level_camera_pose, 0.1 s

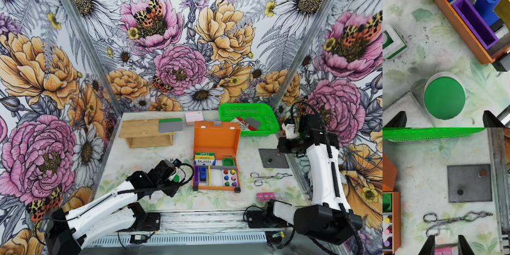R 423 632 415, 3 89 46, 100 0 -6, 25. L -91 770 307, 31 87 39, 78 0 -62, 79. Camera 881, 0 76 65, 100 0 0
R606658354503589546600500494025 L477692327531587539578500438079

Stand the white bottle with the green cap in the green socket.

L479694328532586540578500437080
